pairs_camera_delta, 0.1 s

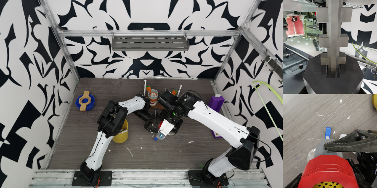R 125 166 756, -18 55 81, -81 -55 20, 64. L 116 188 791, 78 53 -34, 63 -59 50, 48. Camera 883, 1 -64 -77

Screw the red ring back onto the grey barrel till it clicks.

R: position x=-1 y=+4 z=+5 rotation rx=+1.1 ry=-0.2 rz=-0.4 grip=-12 | L: position x=+0 y=-1 z=-1 rotation rx=+0.0 ry=+0.1 rz=-0.3 grip=-43
